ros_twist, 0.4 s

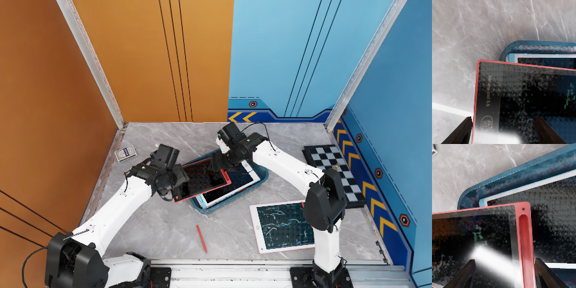R 358 43 156, 23 43 -87, 27 -89 -37, 68. L 295 201 156, 47 -12 -88, 43 -84 34, 71. Camera -126 54 875, 64 0 -77, 0 -100 0

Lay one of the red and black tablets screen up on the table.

right_twist: {linear: {x: -0.081, y: 0.089, z: 0.007}, angular: {x: 0.04, y: -0.02, z: -0.12}}
right_gripper: {position: 0.067}
left_twist: {linear: {x: -0.080, y: 0.083, z: -0.011}, angular: {x: -0.03, y: 0.07, z: -0.14}}
left_gripper: {position: 0.070}
